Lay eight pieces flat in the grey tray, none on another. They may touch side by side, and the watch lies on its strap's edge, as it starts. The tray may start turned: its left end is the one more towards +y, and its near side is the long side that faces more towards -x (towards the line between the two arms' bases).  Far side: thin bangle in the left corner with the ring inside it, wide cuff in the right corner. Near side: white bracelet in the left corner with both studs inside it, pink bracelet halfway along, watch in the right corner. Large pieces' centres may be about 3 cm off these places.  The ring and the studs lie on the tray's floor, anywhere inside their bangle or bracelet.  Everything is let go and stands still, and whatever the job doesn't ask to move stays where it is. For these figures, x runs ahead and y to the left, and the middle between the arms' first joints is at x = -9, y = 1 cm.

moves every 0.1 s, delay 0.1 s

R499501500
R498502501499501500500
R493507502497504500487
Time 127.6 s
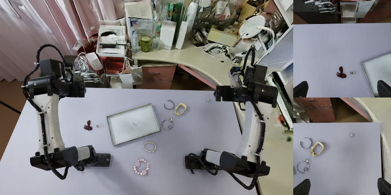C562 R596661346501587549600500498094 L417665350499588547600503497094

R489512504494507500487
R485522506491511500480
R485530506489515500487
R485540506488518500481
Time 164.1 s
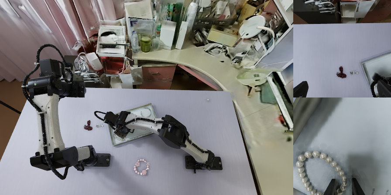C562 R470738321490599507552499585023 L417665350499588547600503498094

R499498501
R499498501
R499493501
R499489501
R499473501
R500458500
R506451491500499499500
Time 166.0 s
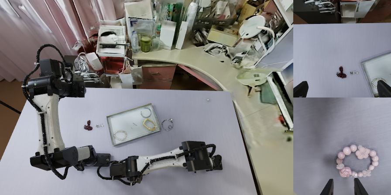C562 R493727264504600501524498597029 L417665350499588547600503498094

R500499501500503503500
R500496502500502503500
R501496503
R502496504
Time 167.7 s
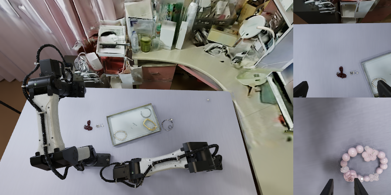C562 R494730263500600500526500597029 L417665350499588547600503498094

R497529500
R499526500
R500521500500500497500
R500517500500500497500
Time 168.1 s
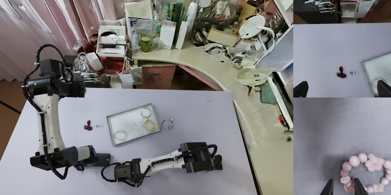C562 R493734263498600500526501597029 L417665350499588547600503498094

R501516501501500496500
R503516501501500495500
R503516501501500495500
R503515501501500495500
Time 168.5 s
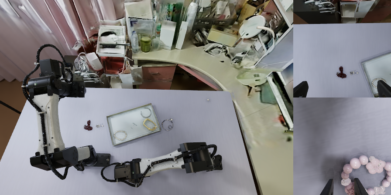C562 R493735263497600500526501597029 L417665350499588547600503498094

R502512501500500496500
R500505500
hold
R498498499
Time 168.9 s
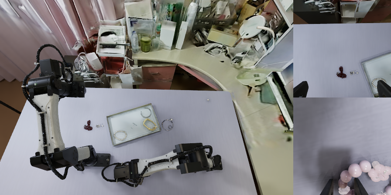C562 R494739264502600501526499596029 L417665350499588547600503498094

R498498499
R498498499
R498498499
R498498499
R498499499
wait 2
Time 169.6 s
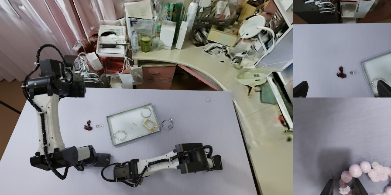C562 R493739264501600500526499596029 L417665350499588547600503498094

hold
hold
R501501500500500500470
R501500500500500500470
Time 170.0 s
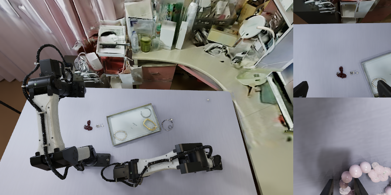C562 R493739264501600500526499596022 L417665350499588547600503498094

R501500500500500500486
R501500500500500500487
R501500500500500500487
hold
R501493500
R501485500
R501465500
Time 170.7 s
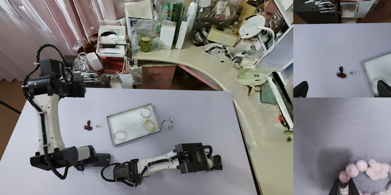C562 R493739264501600500526499596013 L417665350499588547600503498094

R502446500
R503444500
R507448501
R511464502
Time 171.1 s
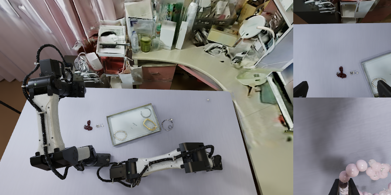C562 R491729263499600500526500596013 L417665350499588547600503498094

R512478502
R511484501
R508485501
R506485501
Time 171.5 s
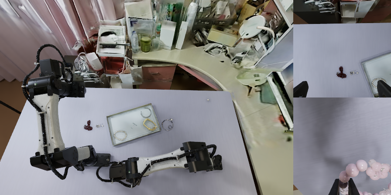C562 R492725263502600500526499596013 L417665350499588547600503498094

R504485501
R503486500
R501489500
R500494500
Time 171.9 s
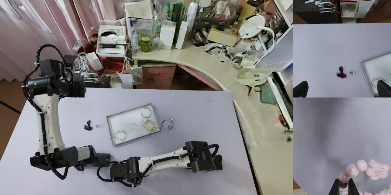C562 R493722264501600500526499596013 L417665350499588547600503498094

hold
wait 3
R498501504
R497501507500501500490
R493500526500506500490
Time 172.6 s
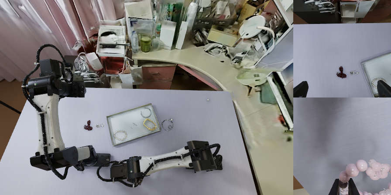C562 R494721264501600500527499596013 L417665350499588547600503498094

R489500543500510500490
R484502564501514500490
R482505575501516498490
R479510582500516497490
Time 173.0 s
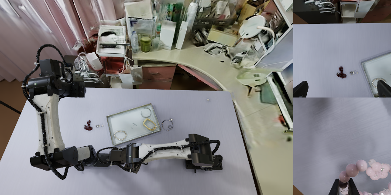C562 R489718279497600500540501592013 L417665350499588547600503498094

R477517584500516495490
R479520582499515493490
R479519578499514493490
R487518557498510493490
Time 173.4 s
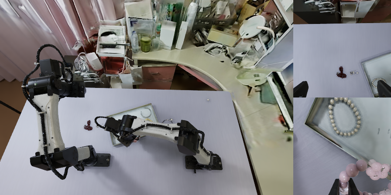C562 R480717304495600502558502582013 L417665350499588547600503498094

R497519538498507492490
R507523515497502491490
R507527503497500492490
R507537499497499493490
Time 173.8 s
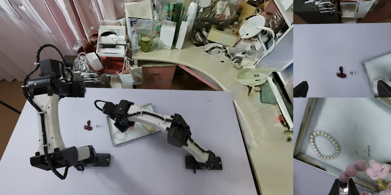C562 R475716322495600502567502574013 L417665350499588547600503498094

R505545499498498493490
R507554496498498494490
R504557496499498496490
R504553496
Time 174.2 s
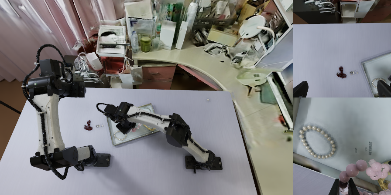C562 R479724320501600500567499574013 L417665350499588547600503498094

R501543497
R497531499502499503490
R494521500502499504490
R491511501502499505490
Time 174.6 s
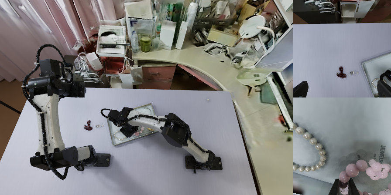C562 R482735319505600498567498574013 L417665350499588547600503498094

R492507501502499504490
R495507500502499503490
R496507499
R497506499
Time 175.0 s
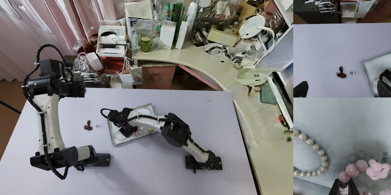C562 R481736320503600499567499574013 L417665350499588547600503498094

R497504499
R497501500
R498500500
hold
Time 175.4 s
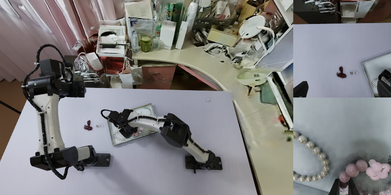C562 R480738319501600500567499574013 L417665350499588547600503498094

hold
hold
hold
hold
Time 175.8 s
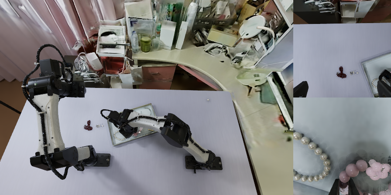C562 R480737319500600500567500574013 L417665350499588547600503498094

hold
R501500500500499499514
R501500500500499499509
R501500500500499499507
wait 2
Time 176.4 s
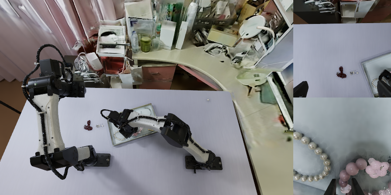C562 R480737319500600500566500575022 L417665350499588547600503498094

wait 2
R501495500
R501491500
R501475500
R500460501
R508452504501497501500
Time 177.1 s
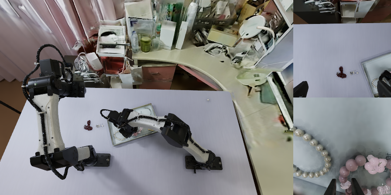C562 R480735319501600500566500575022 L417665350499588547600503498094

R518451506502493502500
R544465515504484504500
R564481525506475507500
R580497537507468510500
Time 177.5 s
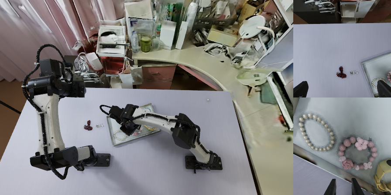C562 R486720319497600502558501582022 L417665350499588547600503498094

R572501547508462517500
R563504548508457522505
R558507544507453525505
R550513538505453524505
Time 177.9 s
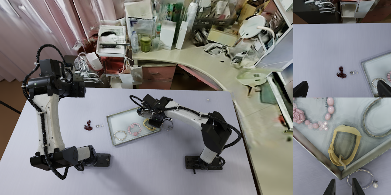C562 R519720331487599503532502595025 L417665350499588547600503498094

R544518532504454523500
R524517520503463520500
R509514510502471516500
R495511502501481512500
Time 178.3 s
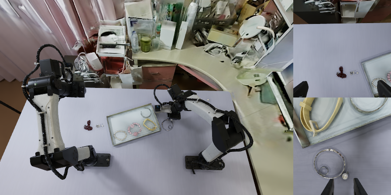C562 R537724341473596499503502600028 L417665350499588547600503498094

R491510499499488509500
R493511498497494506500
R495512498496497505500
R495512499496499504500
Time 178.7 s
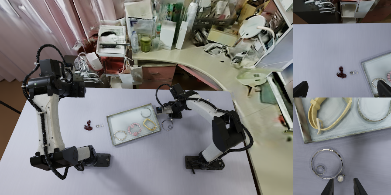C562 R536723342467594497485498599028 L417665350499588547600503498094

R496512499495500504500
R497511499496501503500
R498506499498501502500
R498501500
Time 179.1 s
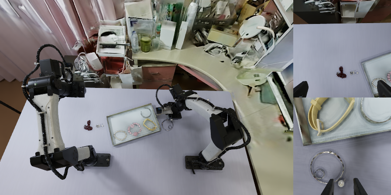C562 R536726342465593494485500599028 L417665350499588547600503498094

hold
hold
hold
hold
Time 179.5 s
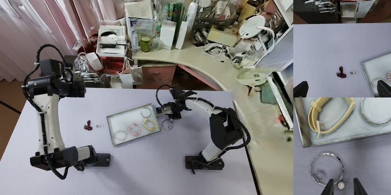C562 R535726342463593494485500599028 L417665350499588547600503498094

R500505500
R500509500
R500519500
R500526499
R499529500
R498527502
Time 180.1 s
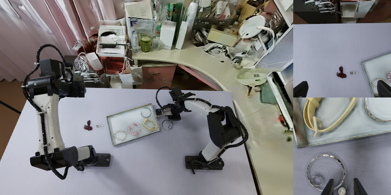C562 R535732341464593493485502599028 L417665350499588547600503498094

R498518503
R497511504
R498505503
R498503502
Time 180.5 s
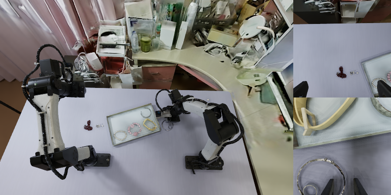C562 R535737341464593494485501599028 L417665350499588547600503498094

R499503499
R500503498
R500503498
R501503498
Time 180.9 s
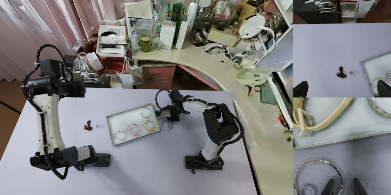C562 R535738342463593495485500599028 L417665350499588547600503498094

R501502498
R501502499
hold
hold
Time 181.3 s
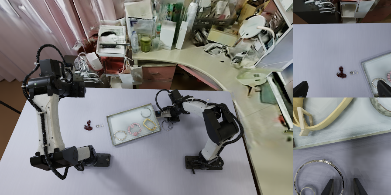C562 R535738341463593494485501599028 L417665350499588547600503498094

hold
hold
R501500500500500500472
R501500500500500500472
R500500500500500500489
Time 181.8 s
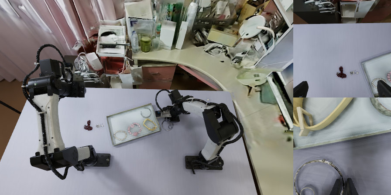C562 R535738341463593494485501599007 L417665350499588547600503498094

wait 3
R501493500
R501487500
R500469501
R500451501
R499446502
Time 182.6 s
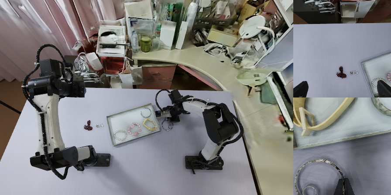C562 R535737341464593493485502599003 L417665350499588547600503498094

R499449502
R502466497
R503479494
R503484495
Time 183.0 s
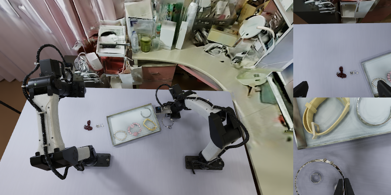C562 R534727343463593494485500599003 L417665350499588547600503498094

R501483499
R500483500
R500483501
R499485502
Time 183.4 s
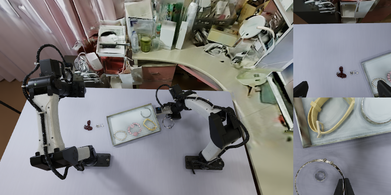C562 R535727341464593492485503599003 L417665350499588547600503498094

R500489502
R500495500
hold
hold
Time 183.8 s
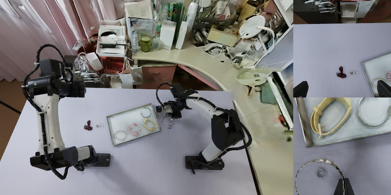C562 R535723342463593494485500599003 L417665350499588547600503498094

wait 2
R496500501500501500497
R492500502500502500497
R471499503501509500497
R452500503501516500497
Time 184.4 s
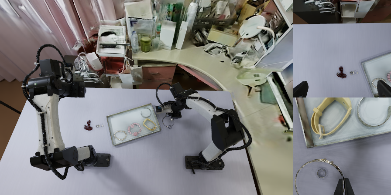C562 R534722342463593494487501599003 L417665350499588547600503498094

R429502505501524500497
R417504511501531501497
R410508517501537501497
R409510518501540501497
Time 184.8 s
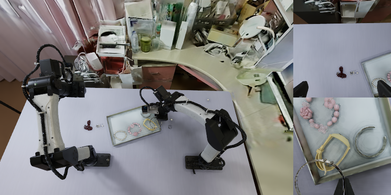C562 R513720338464593499502502600003 L417665350499588547600503498094

R410510518502542501497
R411509517502543501497
R416510515502542501497
R424513511501541500497
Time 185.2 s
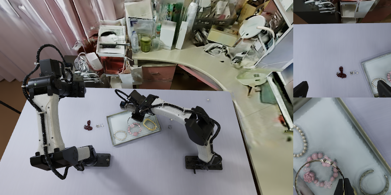C562 R482719340465593511534501594003 L417665350499588547600503498094

R447520508500534497497
R465527507499528495497
R488539507499520494497
R498548507500513494497
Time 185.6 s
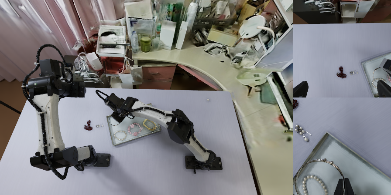C562 R461719341466592521558503581003 L417665350499588547600503498094

R502553509500508494497
R498557511501505495497
R496552511502504497497
R495543510502503499497
